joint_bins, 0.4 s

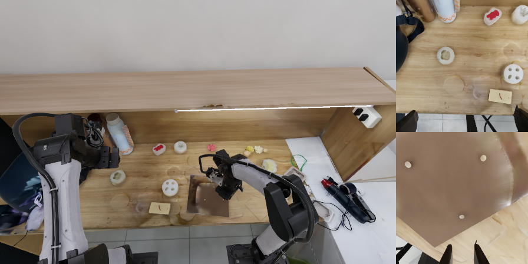R joints 21 90 55 -55 0 -24, 239 -154 61, 1 1 -100, 70 -71 0, 19. L joints 13 77 100 -84 7 12, 274 291 327, 50 1 -86, 0 -100 -1, 92. Camera -127 -5 864, 69 -5 -72, -7 -100 0

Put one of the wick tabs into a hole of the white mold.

131 134 125 134 130 126 50 128 128 128 128 128 128 255
